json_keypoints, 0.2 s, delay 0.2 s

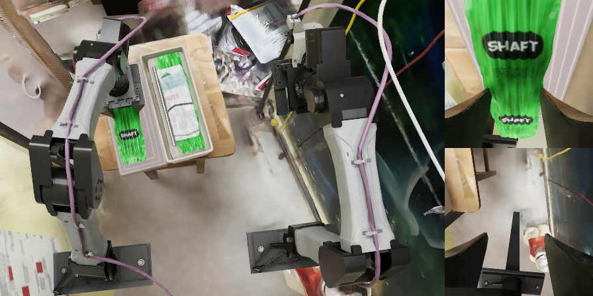R 303 -217 240, 45 4 -89, 9 -100 0, 66. L 362 154 58, 3 3 -100, 11 -99 -3, 54. Camera 58 0 1028, 19 -7 -98, -10 -99 5
{"right": {"points": [248.2, -221.7, 346.5, 298.7, -174.2, 239.5, 306.5, -259.8, 239.7]}, "left": {"points": [358.1, 149.6, 178.3, 365.6, 116.9, 57.3, 357.5, 190.3, 59.5]}}

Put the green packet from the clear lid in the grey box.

{"right": {"points": [248.3, -221.6, 346.5, 298.7, -174.1, 239.5, 306.6, -259.7, 239.7]}, "left": {"points": [364.5, 100.9, 264.4, 382.1, 86.4, 145.4, 377.7, 118.7, 145.3]}}
